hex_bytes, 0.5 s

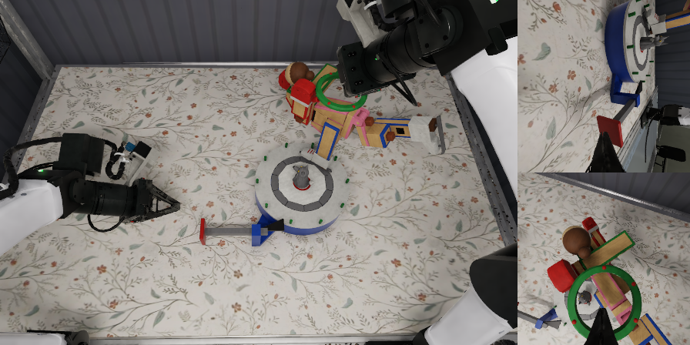R 150 396 399, -20 82 53, 94 1 35, 0. L -155 613 268, 81 56 15, 58 -79 -18, 0. Camera 709, 1 87 49, 100 -2 0

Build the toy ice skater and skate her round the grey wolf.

8058107F680580980DFFF68268C88F6648305BCFFF
